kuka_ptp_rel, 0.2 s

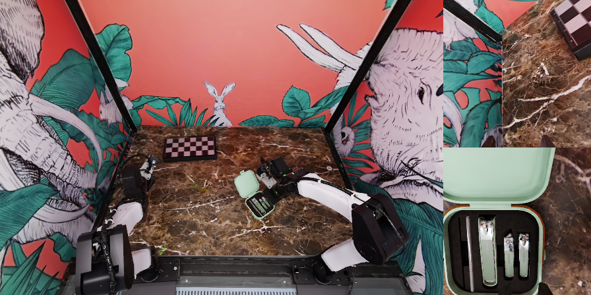R joints 30 87 53 -40 -2 -7, 271 -147 73, 22 16 -96, 58 -82 -1, 19. L joints 9 70 24 21 -5 43, 352 397 139, 85 28 -44, -7 -77 -64, 34. Camera -121 55 880, 63 0 -78, 1 -100 1

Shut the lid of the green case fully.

R: PTP_REL {A1 0.02, A2 -0.08, A3 0.05, A4 0.04, A5 0.00, A6 0.02}
R: GRIP(20.4)
L: GRIP(34.1)
